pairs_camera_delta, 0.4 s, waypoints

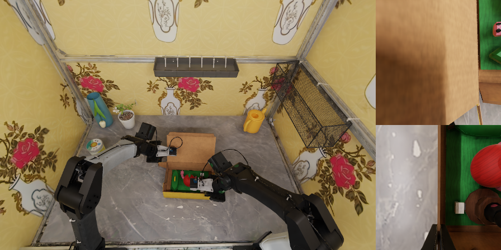R 83 299 772, -39 59 70, 4 -75 66, 2. L -119 151 889, 45 34 83, -8 93 -35, 0. Camera 845, 1 -66 -75

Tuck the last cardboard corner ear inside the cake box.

R: grip=-2 | L: position x=-17 y=+16 z=+3 rotation rx=-3.5 ry=-4.2 rz=+1.3
